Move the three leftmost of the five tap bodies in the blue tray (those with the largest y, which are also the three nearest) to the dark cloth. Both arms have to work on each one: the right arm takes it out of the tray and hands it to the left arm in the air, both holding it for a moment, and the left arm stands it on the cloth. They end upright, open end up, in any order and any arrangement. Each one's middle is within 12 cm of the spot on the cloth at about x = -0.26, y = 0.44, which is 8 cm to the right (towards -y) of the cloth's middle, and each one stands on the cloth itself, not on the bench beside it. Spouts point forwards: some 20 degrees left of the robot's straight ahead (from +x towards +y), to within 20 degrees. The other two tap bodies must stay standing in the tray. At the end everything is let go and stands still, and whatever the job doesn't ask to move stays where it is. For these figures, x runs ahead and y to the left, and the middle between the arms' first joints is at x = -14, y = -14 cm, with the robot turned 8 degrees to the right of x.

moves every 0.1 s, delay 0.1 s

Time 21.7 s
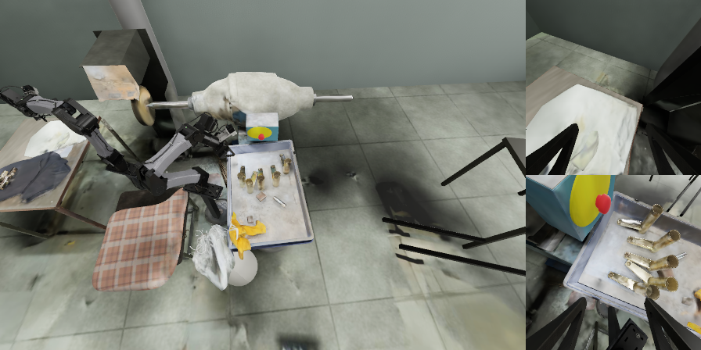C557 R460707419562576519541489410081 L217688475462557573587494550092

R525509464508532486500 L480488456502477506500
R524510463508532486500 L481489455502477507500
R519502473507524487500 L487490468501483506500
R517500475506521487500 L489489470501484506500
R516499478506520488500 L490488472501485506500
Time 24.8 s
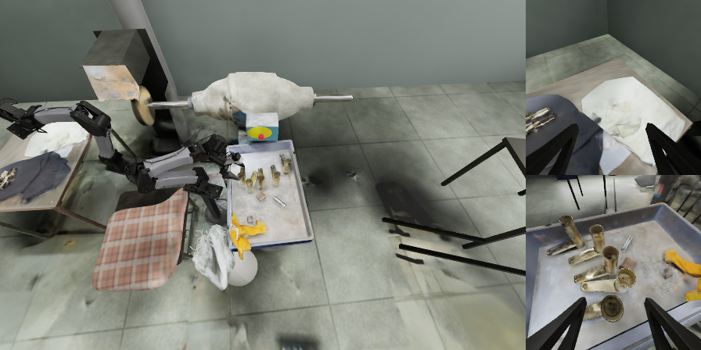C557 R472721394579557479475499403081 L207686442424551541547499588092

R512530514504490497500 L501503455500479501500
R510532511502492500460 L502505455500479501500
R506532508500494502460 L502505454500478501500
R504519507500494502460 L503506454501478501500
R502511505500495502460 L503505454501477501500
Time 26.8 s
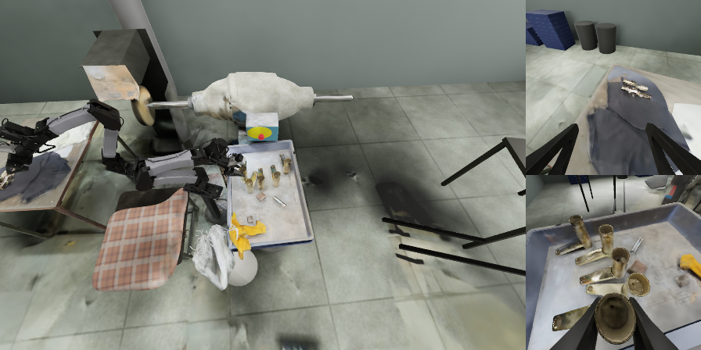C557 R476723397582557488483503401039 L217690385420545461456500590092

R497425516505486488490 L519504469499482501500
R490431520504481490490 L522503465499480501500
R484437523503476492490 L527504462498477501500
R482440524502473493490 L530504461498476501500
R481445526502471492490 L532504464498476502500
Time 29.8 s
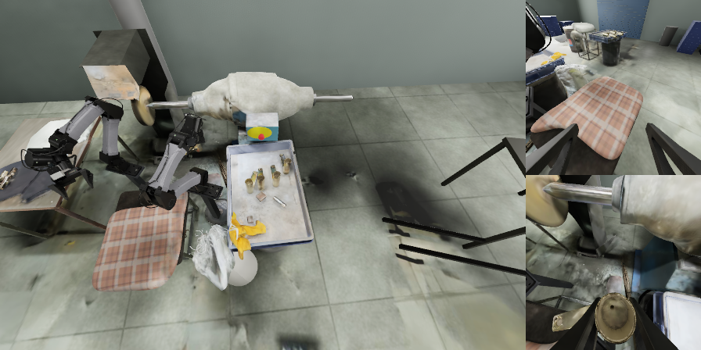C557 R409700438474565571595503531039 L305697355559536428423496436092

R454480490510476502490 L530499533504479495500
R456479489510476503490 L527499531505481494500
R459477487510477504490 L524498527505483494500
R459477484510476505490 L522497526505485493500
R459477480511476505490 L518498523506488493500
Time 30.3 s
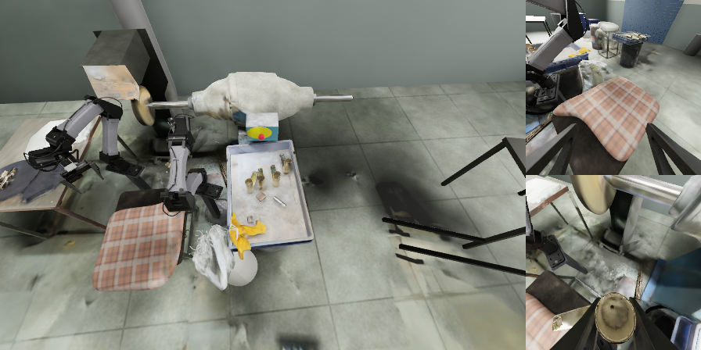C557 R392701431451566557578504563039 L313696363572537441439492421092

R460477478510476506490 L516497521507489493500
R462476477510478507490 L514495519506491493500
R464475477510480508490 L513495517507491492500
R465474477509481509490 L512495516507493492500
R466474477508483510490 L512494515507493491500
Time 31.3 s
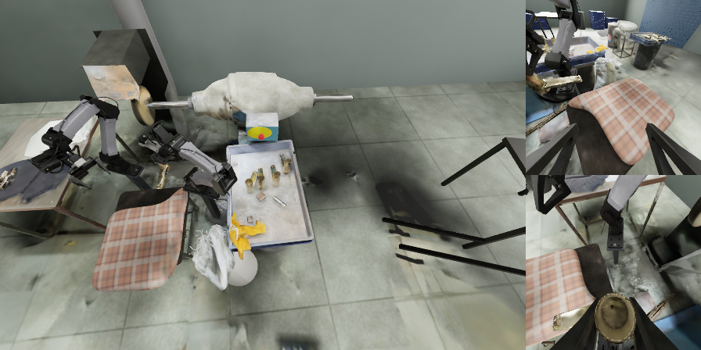C557 R367704405428568515522502598039 L318698370580539454453491412092

R457470476503484514490 L509491511507497491500
R456468474502483515490 L508491509507498491500
R455466472502483516490 L507491508508498491500
R454464470501482517490 L506491508508499491500
R453461468500481518490 L506491508508499491500
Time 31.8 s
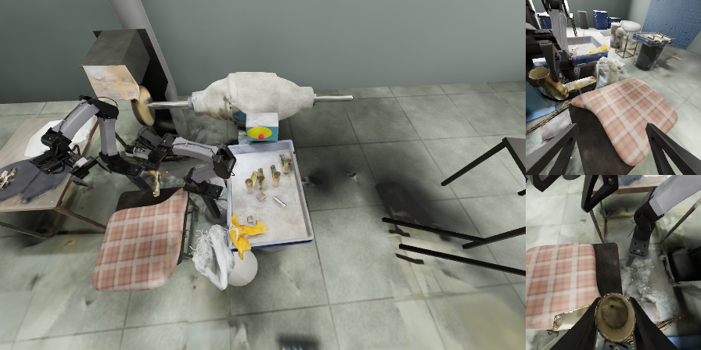C557 R356707393429571496497502600039 L319698372581539456456491411092

R455452469500483518490 L506493507507499492500
R458442469499484519490 L505496506507499493500
R467438477499488520490 L503498506505500496500
R470435481499491522490 L502499504504500498500
R473438482499492520490 L501500503
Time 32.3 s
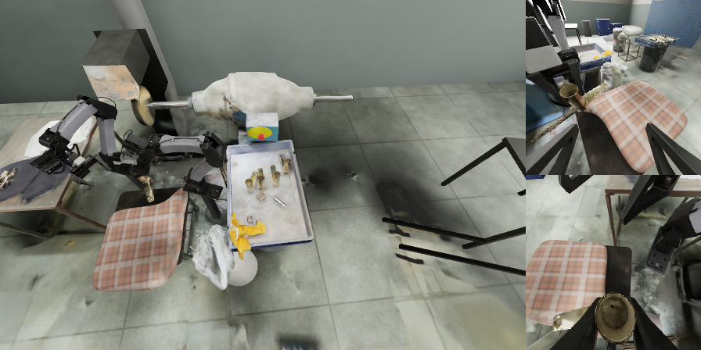C557 R346707385432572485481503598039 L320696373584535459456499410092

R474441480498492518490
R474442482498493517490
R477443485498494518490
R479445486498494517490
R481447486498495517490
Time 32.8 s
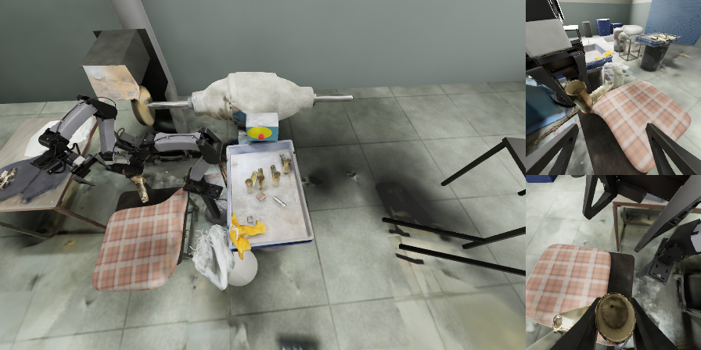C557 R342702381431570481476503597039 L321696374584535459456501410092

R482447486498495516490
R483448485498494516490
R483448487498495516490
R485452488497496515490
R487454489497496515490
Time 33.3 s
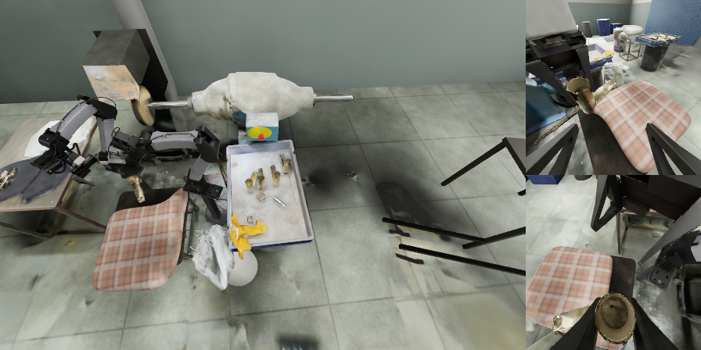C557 R339699379431569479473503596039 L321696374584535459456501410092

R489456490497496515490
R489455491498497515490
R489455491497497515490
R489455491497497515490
R490459492498497514490
R492468494498498512490
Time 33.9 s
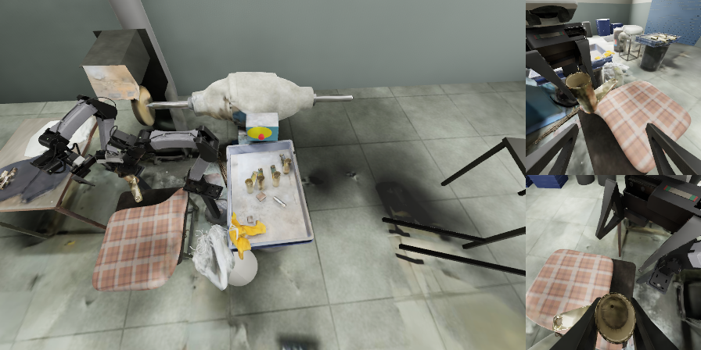C557 R338694378429566477471502596039 L321696374584535459456501410092

R495478496498498508490
R498487498499499505490
R500491500499500503490
R500494501
R500496501
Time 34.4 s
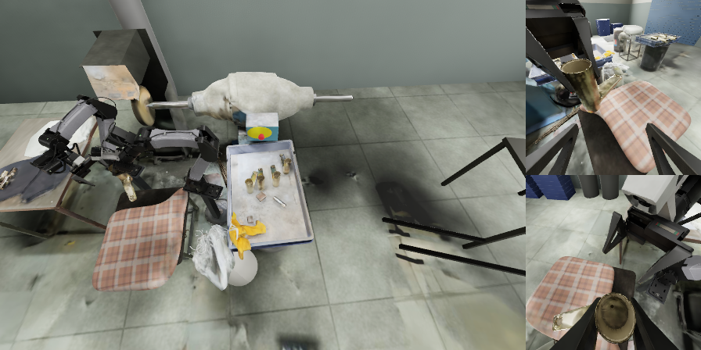C557 R336689376424560474469501595039 L321696374584535459456501410092

R499498501
hold
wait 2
R485500500
R470500498
R462502497
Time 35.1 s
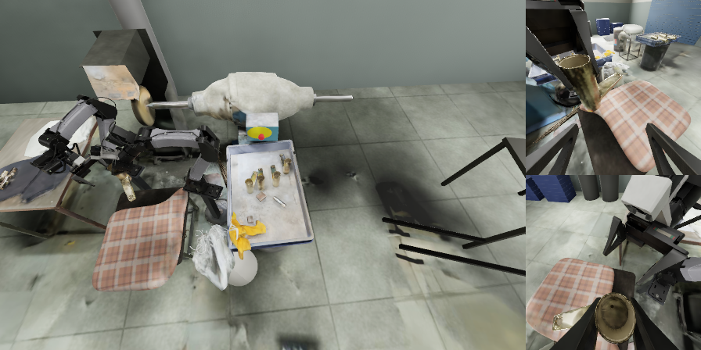C557 R335687376423559474469501595039 L321696374584536459456500410092

R460506496
R467508497
R472507497
R476506498
R481506498
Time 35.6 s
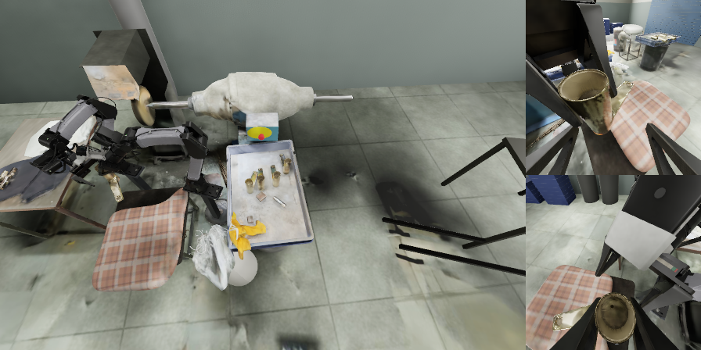C557 R322686375423558474469502595039 L320696373584536459456500410092

R484508499
R486508500
R486509500
R486509500
R486510499
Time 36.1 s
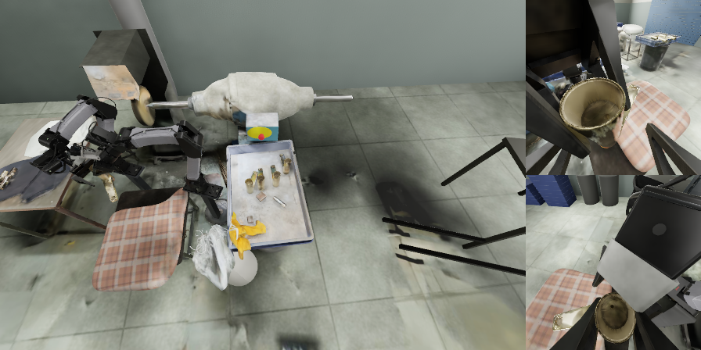C557 R318686374423558473468502595039 L320696373584536459456500410092

R488510499502501498490
R490510500502501498490 L500500500500500500460
R493510501502501498490 L500500500500500500460
R494509501502502498490 L500500500500500500460
R494509501502502498490 L500500500500500500460
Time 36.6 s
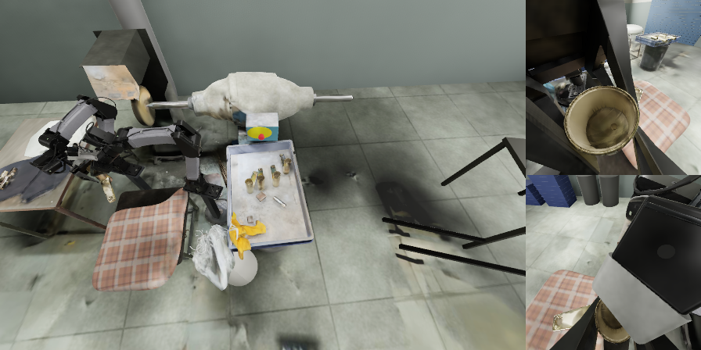C557 R316686374423557473468502595039 L321696373584536459456500410048

R495510502502502497490 L500500500500500500460
R495510504502502497490 L500500500499500500461
R496509504502501497490 L500500500500500500461
R497508504502501498490 L500500501500500499461
R497508504502501498490
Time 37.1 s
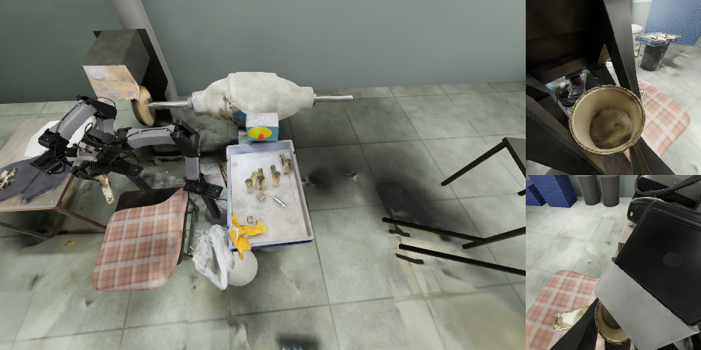C557 R315686373423558472468503595039 L320696373584536459456500410040

R497508504502501498490
R497508504 L502499501
R498507503 L502499502
R499506503 L502498502
R499506503 L502498502
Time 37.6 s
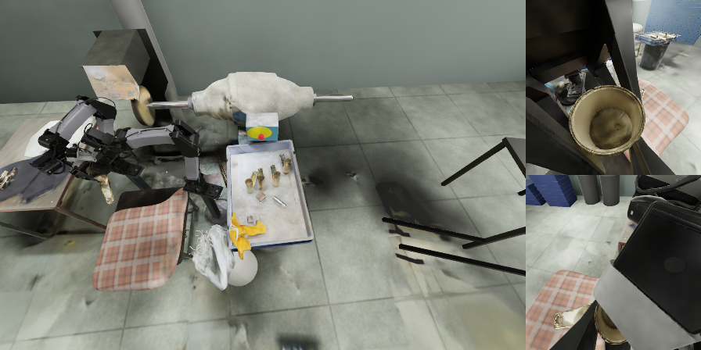C557 R315687373423558472468503595039 L320697373583537459456499410040

R499506503 L502498502
R499506503 L502498502
R499506503 L502498502
R499506503 L502498502
R499506503 L502498502
R499506503 L502498502
R499506503 L502498502
R499506503 L502498502
R499505503502501499520 L503498502
R499505503502501499520 L503497502
R499505503502501499518 L502497502
R506514502501500495500 L503495501500500496490
R511521501501500491500 L504494501499500496490
R511522500500500491500 L503494501499500496490
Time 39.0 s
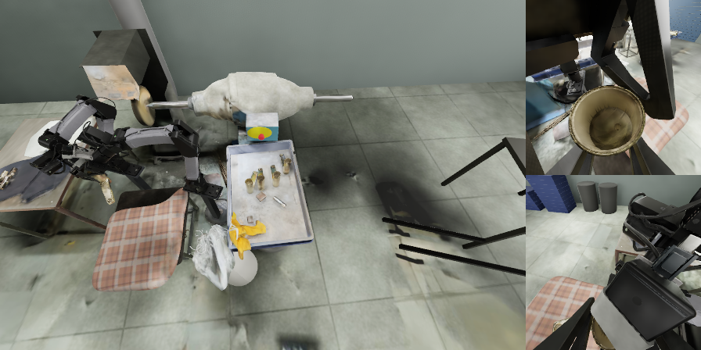C557 R312683373419553474469499595057 L319698373583539459456500410040

R525520503500501491523 L503494500499500496490
R540517507500501491523 L503494499498500497490
R550514513500503492513 L502493498497500497490
R552513524501510492500 L497492489496505498490
R550513527500513493500 L492494482496509499490
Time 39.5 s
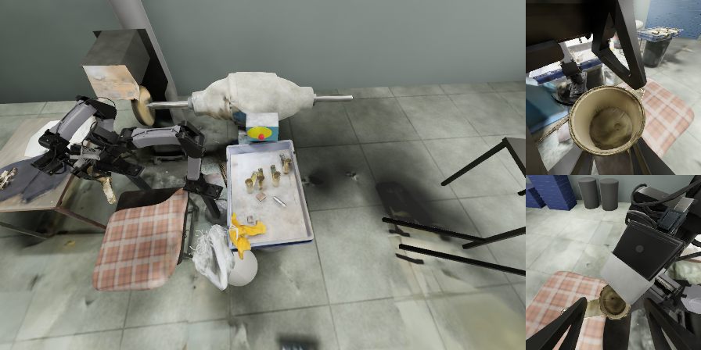C557 R320684375420555475469500595079 L320698374584538460455505411040

R547514527499515494500 L488495476495512500490
R545516530498518494500 L484495470495515501490
R544517531498519494500 L480494466495517502490
R543517532498520495500 L473494460495521504490
R544518533497521495500 L467494456494524506490
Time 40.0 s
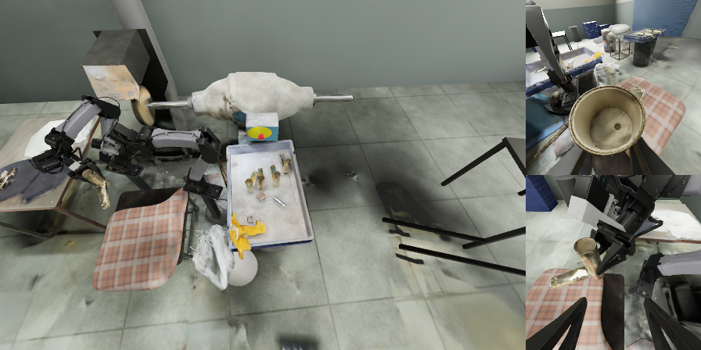C557 R335685386417555490487498599079 L318697368579535449443509418040

R544518532497521495500 L461494452494528507490
R544518532497521495500 L456492449493531508490
R543519531497520494500 L451489448492533509490
R543521531497520494500 L447485448490535510490
R544521530496520494500 L443482450489536511490
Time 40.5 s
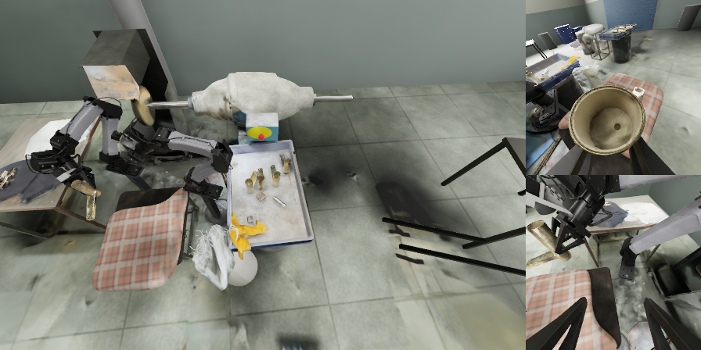C557 R348687399417554512513498599079 L309700357563538433424515437040

R544522528496519495500 L440480452488537512490
R544521526496519495500 L436478456488538513490
R543522524495517495500 L433477459488539513490
R540521521495515495500 L431476464488540513490
R538521518495513496500 L429474469487540514490
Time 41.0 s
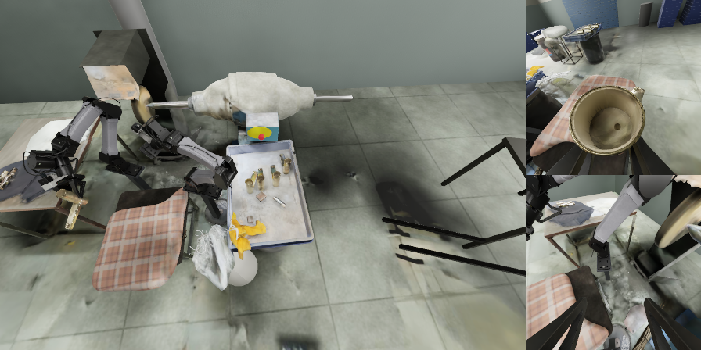C557 R364690415424554537543498590079 L296702348538544419408515465040

R533521512495510496500 L428471474486541514490
R530520508495507497500 L426468478486542515490
R518517498495501498500 L436465481485534515490
R516516497495501499500 L435462485484535516490
R516515498495502499500 L432460488484537516490
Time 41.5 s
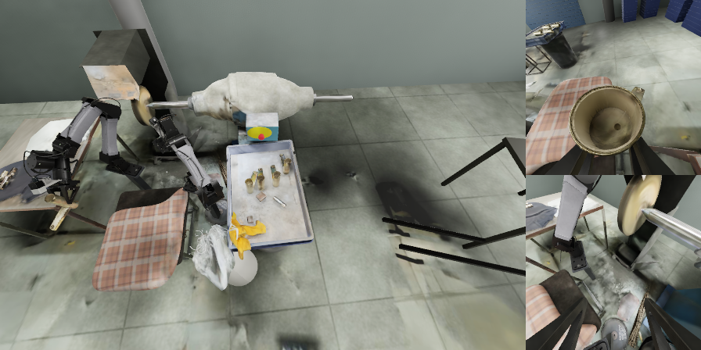C557 R377693426436555553563497578079 L284706345511550414401513495040

R514514498495502500500 L438459488484532516490
R516514500495504500500 L435456492483534516490
R518514501495506501500 L431455495483537517490
R514513499495504501500 L438454494483533517490
R518513500495507502500 L435453499483536517490
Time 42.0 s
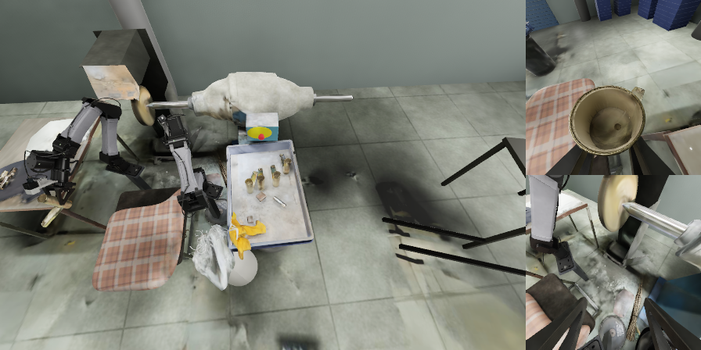C557 R386694432446556563574497567079 L274708347490553416402510518040

R507512493495501502500 L443452497482530517490
R516513499495507502500 L438451501483534517490
R507512495495503502500 L444450499482529517490
R516513499495508503500 L439450505483534518490
R509512495495504503500 L445449503483529518490
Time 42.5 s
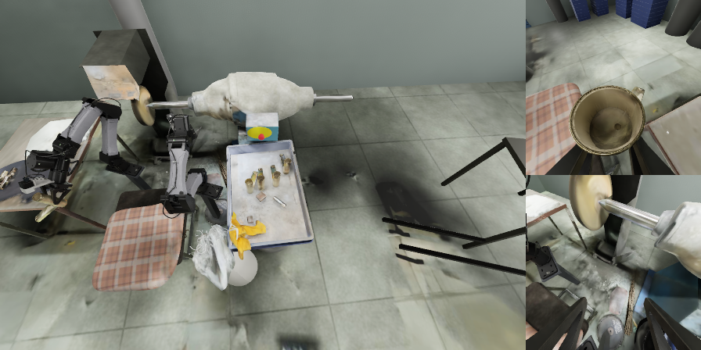C557 R394695437455556570583496556079 L266708349473555421407507536040

R518513499495510503500 L440449508483534518490
R507512495495504504500 L446449505483530518490
R515513496495509504500 L441449512483535518490
R508512494495505504500 L447449509483530518490
R517512496495510504500 L443449515484535518490
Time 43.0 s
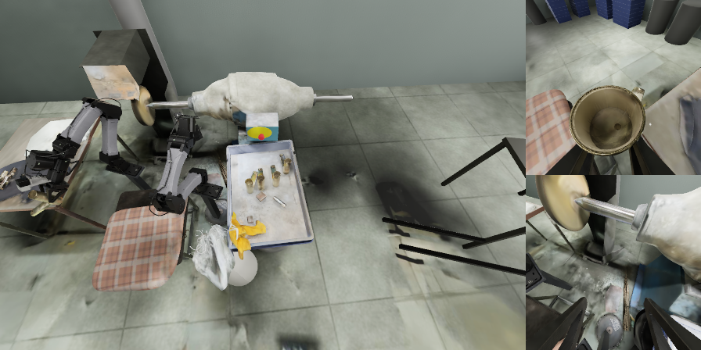C557 R404696440468556576591496541079 L259709352459555427414503551040

R507512494495504505500 L449449512484531518490
R517513494496510505500 L445449519485536519490
R521514494496512505500 L442449526485540519490
R514514494495509506500 L447449523485536518490
R515513492496510506500 L447450529486539518490
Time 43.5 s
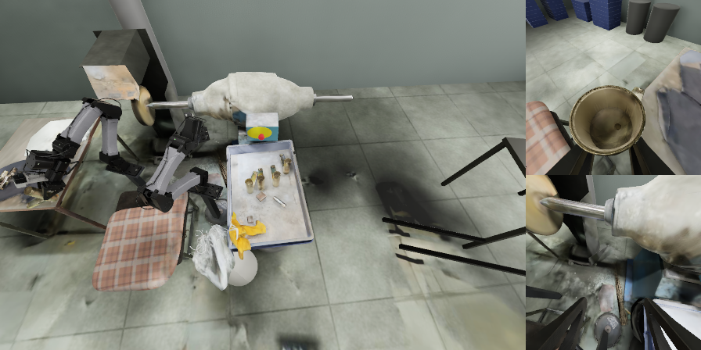C557 R416697441485556581598495521079 L252708357444554437425500567040

R519513492497511506500 L447450534487541518490
R515514492496509506500 L452451530488537518490
R515514490497510507500 L453451536489540518490
R516514489497511507500 L454449541489542519490
R512514490497509508500 L458448536489538519490
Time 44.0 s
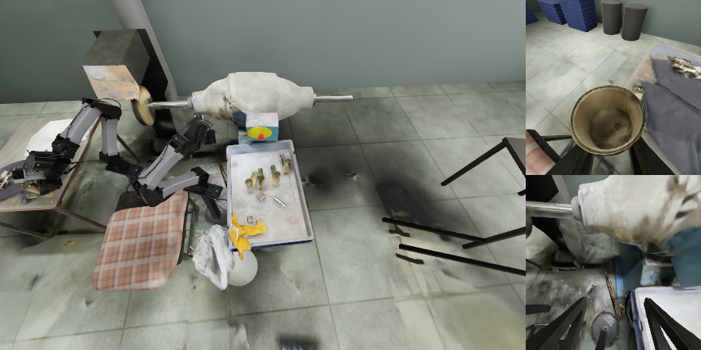C557 R428698440503556583600494501079 L246709364430554452442497581040

R513514488498510508500 L459446541489540520490
R501513492498504508500 L463445533488534520490
R510514489499509508500 L463444540489538520490
R502513492499504508500 L466444534489534520490
R510514487499510508500 L466444541490539521490
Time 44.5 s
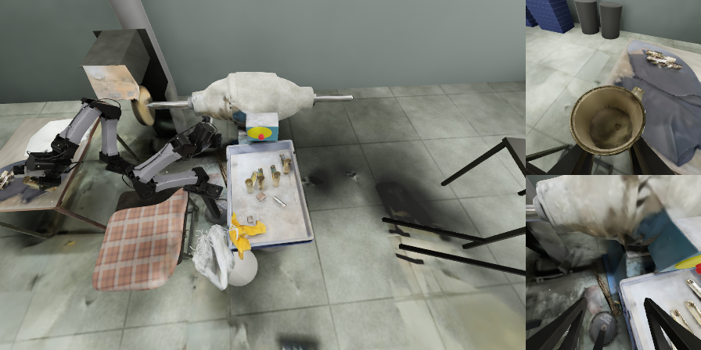C557 R438699436519556581598494481079 L242709371422554468460495591040

R514514484500513508500 L467446547492542521490
R508513488500509509500 L470447543492538521490
R509514485501510509500 L470448546494541522490
R511513483501512508500 L470450548495543522490
R517515476502517508500 L463451547496547522490
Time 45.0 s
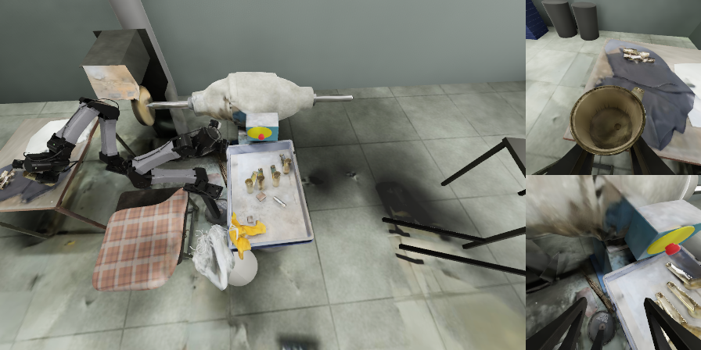C557 R449700429536556574592493461079 L238708379416553487482495598040

R516516474502517508500 L457452544497548523490
R515519474503516508500 L449454534499544524490
R513520475504515508500 L445455524500539525490
R512522476505514507500 L443455518501534526490
R513521477505513506500 L442453515502531527490
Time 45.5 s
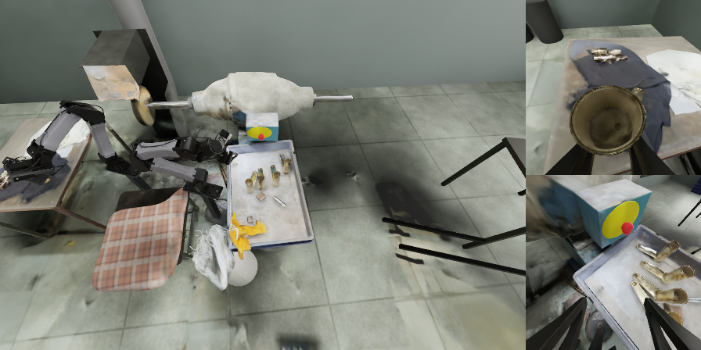C557 R461704415557558558574494433079 L226710384419556517516493599040

R515519477505513504500 L441451515502529528490
R519517477505513501500 L440449515503528529490
R521516476505514500500 L444448516504527529490
R523516475505515499500 L449449518505525528490
R525515474505517499500 L456449520505524528490
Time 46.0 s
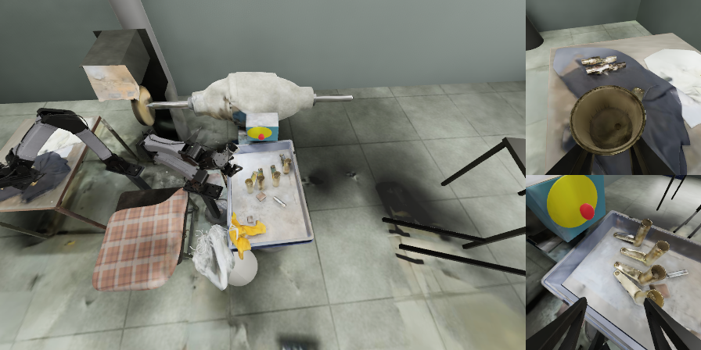C557 R469712402567560544557497418079 L210712382423557530531493595040

R526515471504519499500 L460449523506523527490
R526514470504519499500 L464449523507522527490
R523512472503518499500 L468450523508521526490
R520510475503516499500 L473450524508520526490
R513506485503511499500 L478450524508519526490
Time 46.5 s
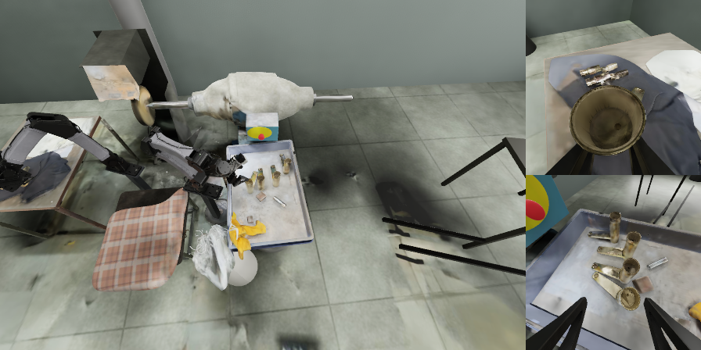C557 R478718391575559530538498407079 L201712381425556535538494592040

R510505487503509499500 L478450525509519525490
R508506489503508499500 L476450525509519525490
R506506491503507500500 L476451525509519525490
R503506496503505501500 L477452526510519525490
R500504499503503501500 L476452526510519525490
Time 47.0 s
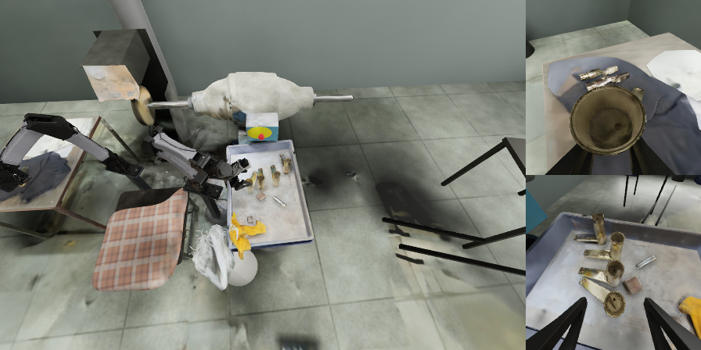C557 R482719386578558522529498404079 L198712381425556536540495591040

R499504501503502501500 L477451525510518525490
R498504502504501501500 L476450525510519525490
R498504503504501501500 L476449525510519525490
R498504503503501501500 L477449524510518525490
R498503503 L479450526510518524490
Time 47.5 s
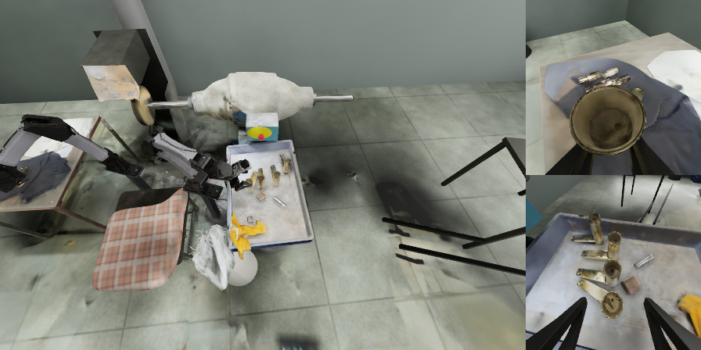C557 R483720386579558521526499403079 L195713381426556538542495590040

R499501502 L479451526511519524490
L480451525511518524490
L482452525511518524490
L486452527511517523490
L486452527511517523490
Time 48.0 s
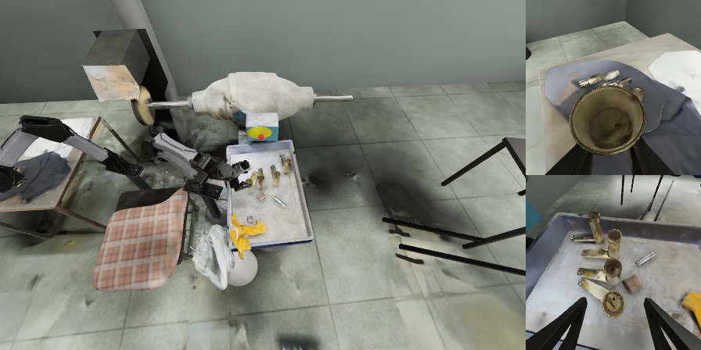C557 R482721386578559521525501403079 L193713381426556538544496590040

L486452527511517523490
L486452526511517523490
L487453525511517523490
L490457523511516521490
L494466522511514518490
L498474522511513514490
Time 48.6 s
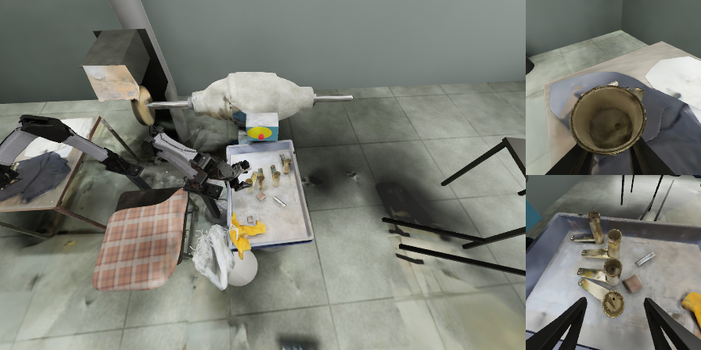C557 R482721386578559521525501403079 L190706383423549542548501588040

L501479521511512511490
L503483520511511509490
L503486517510509507490
L503487515509508506490
L503490513507506504490
